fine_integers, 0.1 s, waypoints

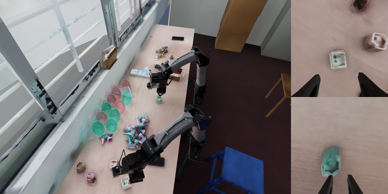R 316 -98 84, 12 -9 -99, 13 -99 11, 26. L 341 551 126, 41 27 -87, 55 -83 0, 67. Camera 195 756 949, 19 -66 -73, -96 -27 0
31627,-9798,8450,30298,2132,1790,2593,34110,55148,12637,-27819,-8402,-7319,6675

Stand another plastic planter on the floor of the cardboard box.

32197,-9846,6050,30336,2233,1867,2624,35600,56496,7479,-27897,-8199,-7306,6724
